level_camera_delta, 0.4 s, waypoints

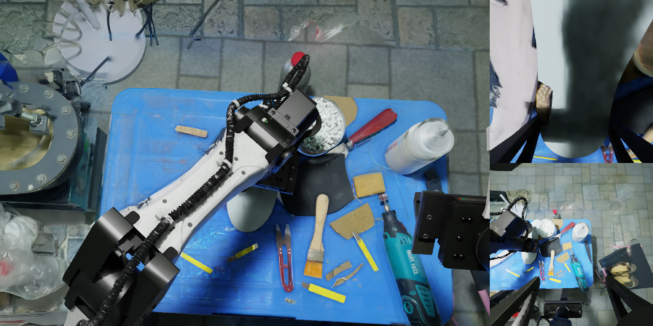R 244 500 56, 5 87 50, 100 -1 -7, 94. L 21 806 145, -1 100 -1, 98 1 -20, 87. Camera 826, 0 98 20, 100 0 0

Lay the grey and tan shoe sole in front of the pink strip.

L483461489500501500490
